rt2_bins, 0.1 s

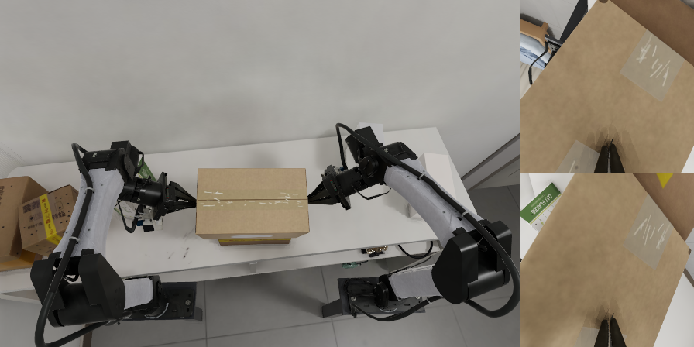R 213 -93 209, -19 84 -51, -62 -51 -60, 0. L 205 189 219, -2 -83 -56, 91 22 -36, 0. Camera -83 45 920, 46 -3 -89, -3 -100 2

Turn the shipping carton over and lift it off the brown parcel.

0 128 128 133 128 128 126 255 128 128 134 127 128 131 255
